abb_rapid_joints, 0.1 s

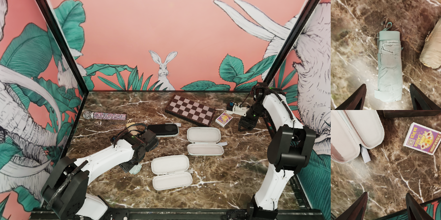R joints -7 111 101 -75 -9 -66, 390 -323 137, 8 14 -99, 86 -50 0, 60. L joints -38 83 53 -60 -28 -90, 228 226 89, 27 36 -89, 79 -62 -1, 68. Camera -133 55 895, 63 0 -78, 1 -100 0
T_ROB_R: MoveAbsJ [-6.7,111.5,101.0,-74.6,-8.8,-66.4], vmax, fine, tool0;
T_ROB_R: g_MoveTo 60.3;
T_ROB_L: MoveAbsJ [-37.8,82.7,52.8,-60.3,-27.8,-89.6], vmax, fine, tool0;
T_ROB_L: g_MoveTo 68.3;

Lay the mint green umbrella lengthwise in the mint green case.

T_ROB_R: g_MoveTo 59.7;
T_ROB_L: MoveAbsJ [-35.7,86.3,45.3,-46.4,-30.7,-86.4], vmax, fine, tool0;
T_ROB_L: g_MoveTo 69.2;
